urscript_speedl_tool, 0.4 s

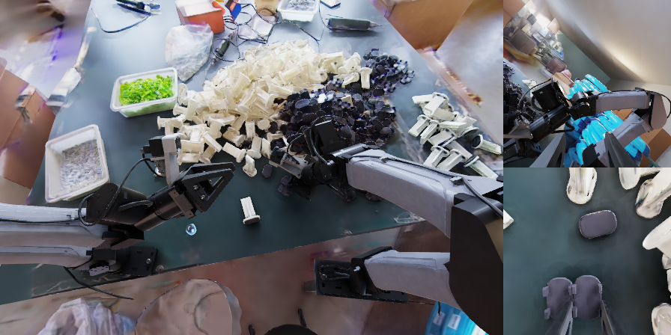R 88 590 277, -38 89 24, 49 -3 87, 29. L -63 353 190, 89 -31 33, 4 -67 -74, 39. Camera 628, -4 87 49, 100 5 0

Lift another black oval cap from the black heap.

speedl(in_tool([-0.004, 0.000, 0.008, 0.02, -0.03, 0.01]), a=5) # right
rq_move(193) # right
speedl(in_tool([0.001, 0.001, 0.000, 0.00, 0.00, 0.00]), a=5) # left
rq_move(147) # left
